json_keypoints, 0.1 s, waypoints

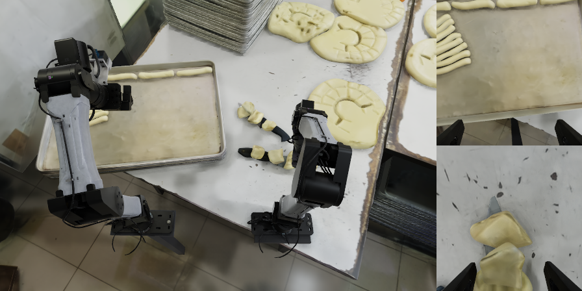R 211 -323 60, -10 -28 -95, -97 25 3, 70. L 274 274 316, 47 0 -88, 1 -100 1, 95. Camera -174 -36 925, 46 2 -89, 1 -100 -1
{"right": {"points": [223.2, -289.6, 174.9, 254.5, -334.3, 58.9, 167.0, -312.1, 61.9]}, "left": {"points": [218.0, 274.3, 422.1, 274.4, 216.5, 316.5, 273.5, 331.0, 315.4]}}

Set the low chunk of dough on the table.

{"right": {"points": [225.9, -293.3, 163.8, 255.2, -336.4, 48.8, 179.1, -318.1, 49.3]}}
